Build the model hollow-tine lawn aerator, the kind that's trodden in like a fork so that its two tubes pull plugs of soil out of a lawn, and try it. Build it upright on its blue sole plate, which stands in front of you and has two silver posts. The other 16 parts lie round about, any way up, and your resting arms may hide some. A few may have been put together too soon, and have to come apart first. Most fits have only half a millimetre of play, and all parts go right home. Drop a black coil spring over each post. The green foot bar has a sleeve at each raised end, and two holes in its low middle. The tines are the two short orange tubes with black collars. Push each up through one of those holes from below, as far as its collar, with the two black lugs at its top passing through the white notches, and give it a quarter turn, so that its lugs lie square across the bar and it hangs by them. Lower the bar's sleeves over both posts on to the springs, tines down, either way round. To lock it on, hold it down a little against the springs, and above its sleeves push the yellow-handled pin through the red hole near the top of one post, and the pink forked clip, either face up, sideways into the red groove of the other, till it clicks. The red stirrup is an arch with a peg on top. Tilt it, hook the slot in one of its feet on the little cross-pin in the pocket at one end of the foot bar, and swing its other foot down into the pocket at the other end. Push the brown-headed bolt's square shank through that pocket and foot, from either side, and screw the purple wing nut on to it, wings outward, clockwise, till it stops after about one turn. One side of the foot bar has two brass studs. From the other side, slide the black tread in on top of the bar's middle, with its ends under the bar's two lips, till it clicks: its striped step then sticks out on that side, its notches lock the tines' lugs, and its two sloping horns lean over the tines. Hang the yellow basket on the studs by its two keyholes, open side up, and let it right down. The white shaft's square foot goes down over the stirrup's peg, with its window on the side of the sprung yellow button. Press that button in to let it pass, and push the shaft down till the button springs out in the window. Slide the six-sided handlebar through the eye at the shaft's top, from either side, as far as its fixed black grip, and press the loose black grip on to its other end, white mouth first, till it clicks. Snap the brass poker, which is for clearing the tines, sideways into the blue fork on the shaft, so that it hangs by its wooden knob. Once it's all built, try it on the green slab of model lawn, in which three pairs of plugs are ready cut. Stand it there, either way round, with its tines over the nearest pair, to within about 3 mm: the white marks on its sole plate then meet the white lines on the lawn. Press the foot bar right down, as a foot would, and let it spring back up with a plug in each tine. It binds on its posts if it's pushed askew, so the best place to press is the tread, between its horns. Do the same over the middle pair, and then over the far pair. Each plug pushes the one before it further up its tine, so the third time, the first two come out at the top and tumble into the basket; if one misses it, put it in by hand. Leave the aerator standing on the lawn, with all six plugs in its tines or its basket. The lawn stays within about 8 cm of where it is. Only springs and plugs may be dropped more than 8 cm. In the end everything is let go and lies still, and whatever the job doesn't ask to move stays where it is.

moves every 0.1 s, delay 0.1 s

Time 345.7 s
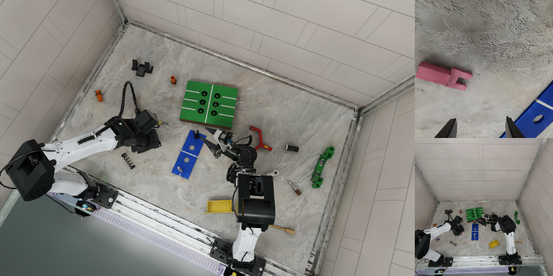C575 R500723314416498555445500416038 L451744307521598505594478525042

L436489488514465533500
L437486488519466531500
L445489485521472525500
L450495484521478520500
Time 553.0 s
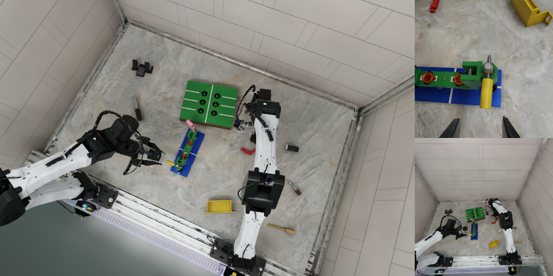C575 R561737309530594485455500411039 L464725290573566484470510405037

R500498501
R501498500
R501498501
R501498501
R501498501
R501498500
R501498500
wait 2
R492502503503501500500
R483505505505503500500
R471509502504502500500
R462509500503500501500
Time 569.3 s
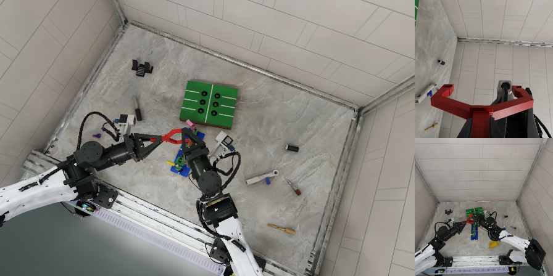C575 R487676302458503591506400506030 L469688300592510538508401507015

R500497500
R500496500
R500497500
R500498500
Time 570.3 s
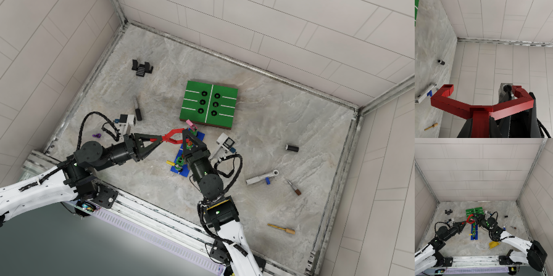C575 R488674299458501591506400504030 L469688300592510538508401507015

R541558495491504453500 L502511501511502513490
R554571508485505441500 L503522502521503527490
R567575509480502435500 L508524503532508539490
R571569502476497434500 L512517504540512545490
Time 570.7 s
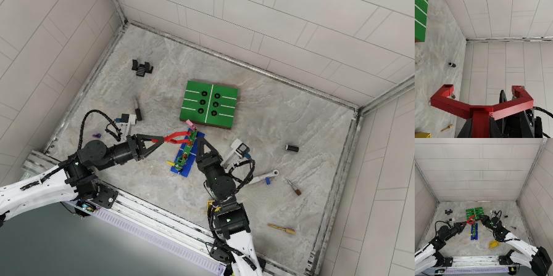C575 R502684298469520593468406510030 L470692300591518538521402496015

R571564488472490437500 L514509503543517546490
R570563476468485440500 L513508501543520546490
R566560462464479447500 L508511501540522545490
R563557451460475453500 L504514500538523544490
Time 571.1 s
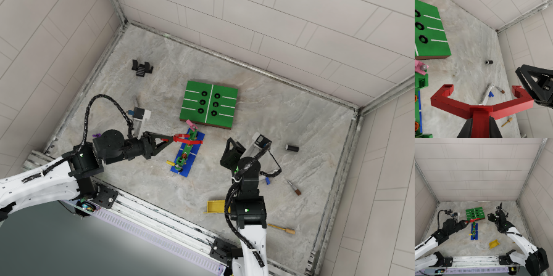C575 R528697298492553584421445527030 L477692301585539534551427454015

R555547442460473462500 L499517498537526544490
R548539437461471470500 L497518496536529545490
R537530440466474480500 L494517496535533546490
R529523447470477487500 L492516495535537546490
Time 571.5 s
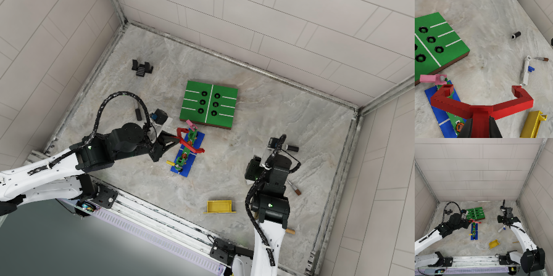C575 R549706285505579561403489522030 L481695301575559530554472421015

R517516460478484494500 L490514494532539544490
R511511472484489498500 L489512493530540542490
R503510481490493501500 L489510494525537538490
R498509488493495502500 L488508494522535535490
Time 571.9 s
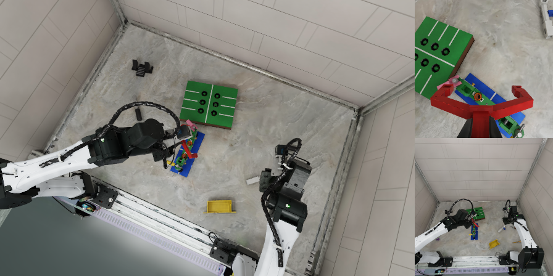C575 R558708275507588547401503511030 L483696300560576526522515404015

R495510492495497503500 L485509494518532532490
R495509494495498504500 L483508493516531530490
R495509495496499504500 L491505496513525522490
R496508495496500504500 L501500498511520515490
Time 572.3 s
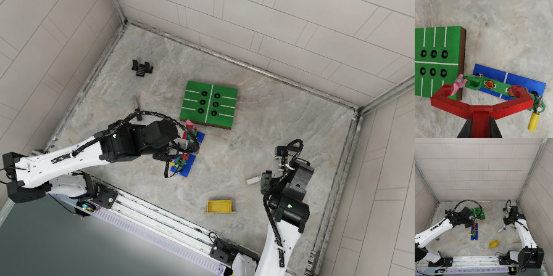C575 R558709274506589545400503507030 L483698299548585523485534407015

R497507496497500503500 L500509499507513511490
R498505496498500502500 L495518498504507509490
R499504497 L489523497501503509490
R499503498 L487525497500501508490
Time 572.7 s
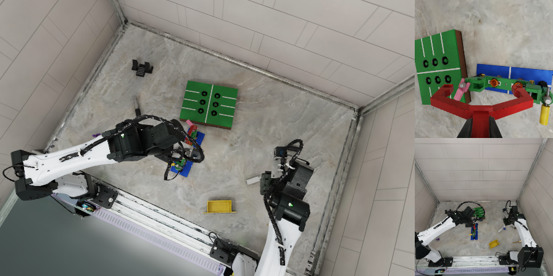C575 R557710273504590543400501507030 L485700298544587523469538413015

R499503499 L490515498500500506490
R499503499 L493507499500499504490
R499503499 L494501499
R500502499 L494501499
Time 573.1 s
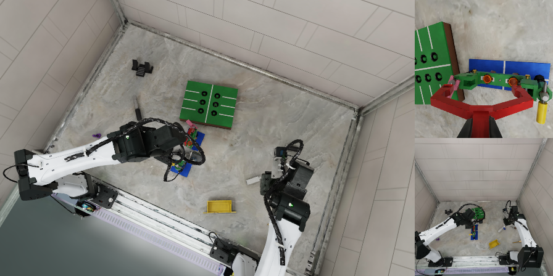C575 R557710273504590543400501507030 L483705298540589522466536413015

L494501499
L494501499
L494501498
L495501498
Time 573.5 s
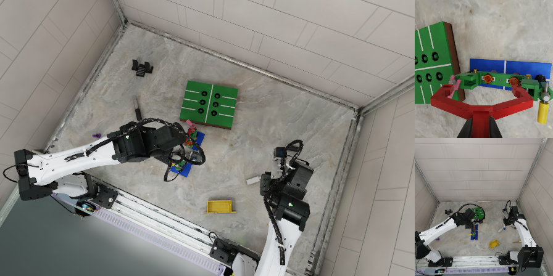C575 R557710273503591542400501507030 L483705298540589522466537413015

L495501499
L497500499
hold
hold
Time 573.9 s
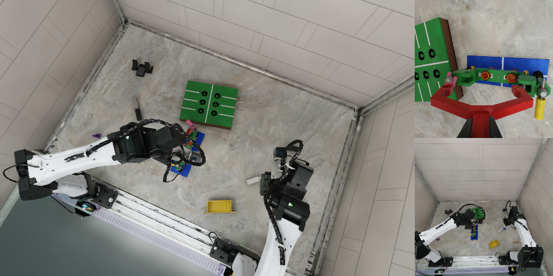C575 R557710273503591542400501507030 L482706298538590522466536413015

hold
L501498500
L501498501
L501498501
L502498500
L501498500
L501498500
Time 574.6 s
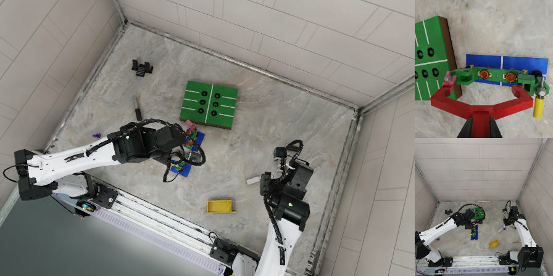C575 R557710273503591542400501507030 L481706298537590522466535413015

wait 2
L501500502
L502501504
L502502504
L502503503
L503505503500500501490
L503506503
L503506503
L503506503
L503505502
L503505502
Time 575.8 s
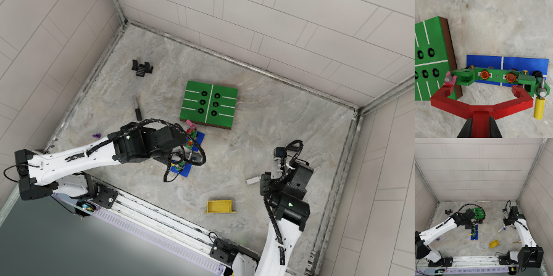C575 R557710273503591542400501507030 L482706298537590522466535413015

L502504502
L502502502
hold
hold
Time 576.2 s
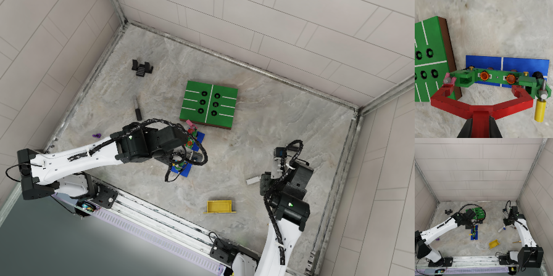C575 R557710273503591542400501507030 L482707298537590522466535413015

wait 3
L499501501
L498502501
L499504501500500502490
L499505500
L499504499
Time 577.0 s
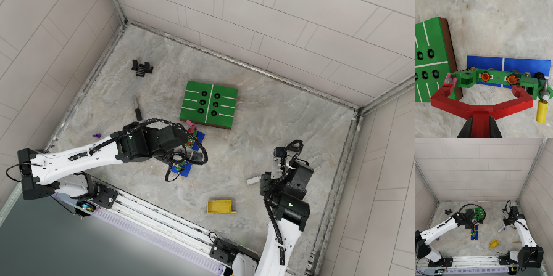C575 R557710273503590542400501507030 L483707298537590522466535413015

L500504499499500500490
L500504499
L501504499500500499490
L500507500
L499510500
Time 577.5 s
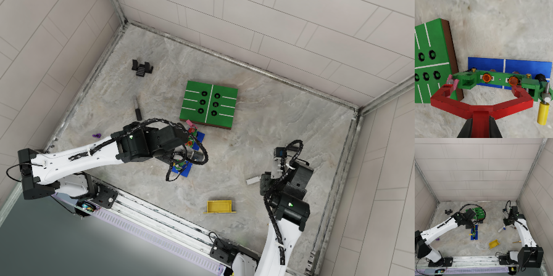C575 R557710273503590542400501507030 L483707298538590522466536413015

L496513499
L495514498499500502490
L495510498
L495506498
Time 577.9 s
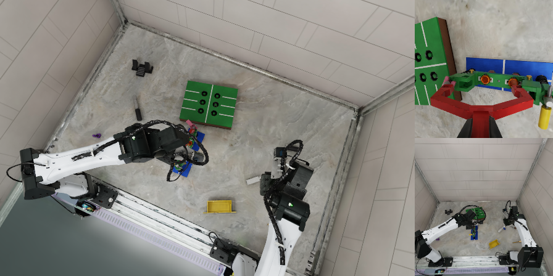C575 R557710273503590542400501507030 L483710299538590523466536413015

L494506498
L494506498
L494506498
L494506498
L494506498
L494504498
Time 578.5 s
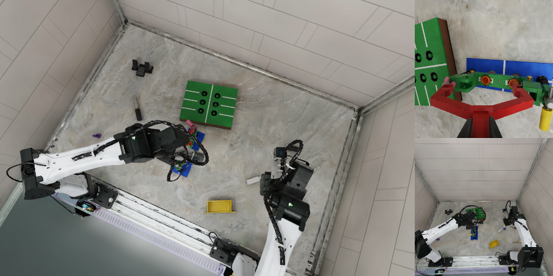C575 R557710273503590542400501507030 L484710299538590523466536413015

L495504498
L495504498
L495504498
L495504498
L495504498
L496504498
L497503498
L497503499
L497503499
L497503499
L497503499
L497503499
L497503499
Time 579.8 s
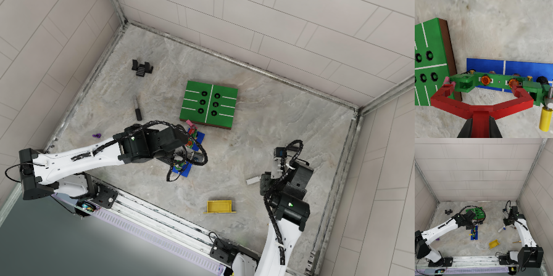C575 R557710273503590542400501507030 L483710299539589523467537413015

L497503499
L498503498
L498502498
L498502499
L498500500
L498498501500500500490
L497498501
L496498502
L496498502
L496498502501499501490
L497498501
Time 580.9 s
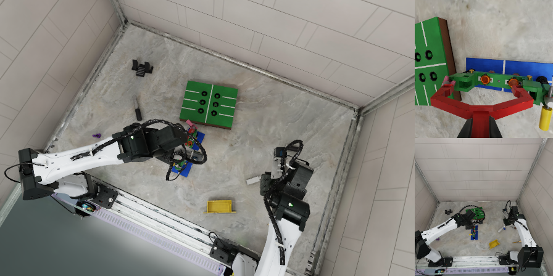C575 R557710273503590542400501507030 L483710299539589522467536413015

L497498501
L497498501
L497498501
L497498500
L497498500
L498498500
L498499500
L503496501
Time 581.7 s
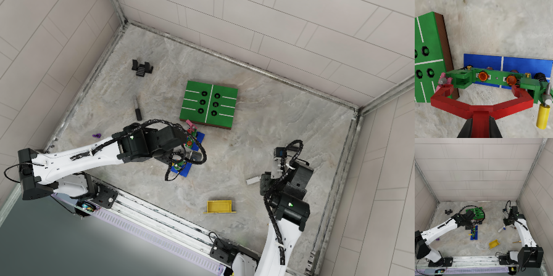C575 R557710273503590542400501507030 L481711299536591522466534412015

L508494502501500496490
L508494502501500496490
L508494502501500496490
L508494502501500496490
L507494502501500496490
L506495502501500496490
L506495502501500497490
L506495501501500497490
L505495501501500497490
L505495502501500497490
L503497501500503498490
L502500499500507499490
L501500496500507499490
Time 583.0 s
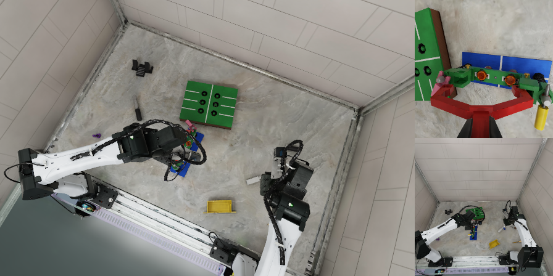C575 R557710273503590542400501507030 L480711298535591521465534413015

L500501495500505499490
L499502494499503499490
L498502493498502499490
L497502493498502499490
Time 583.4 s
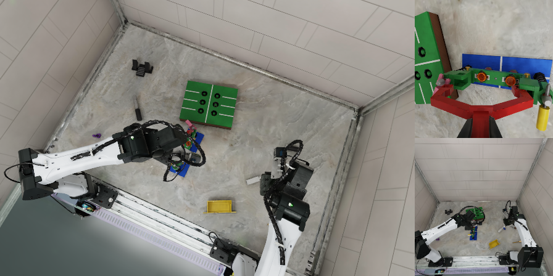C575 R557710273503590542400501507030 L481712298536591521463534414015

L496502492498502499490
L496502492
L496502493
L497502493498502501490
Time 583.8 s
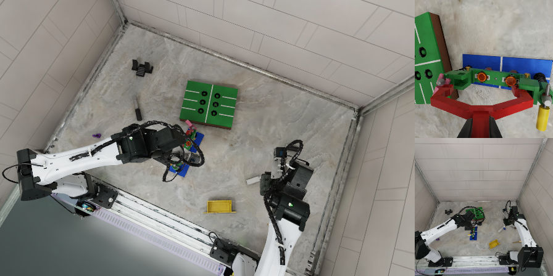C575 R557710273503590542400501507030 L480712298537591521463535414015

L497502493498502501490
L497502493498502501490
L497502493498502501490
L497502493498502501490
L497502494498502501490
L497503494
L498503496
L498503497
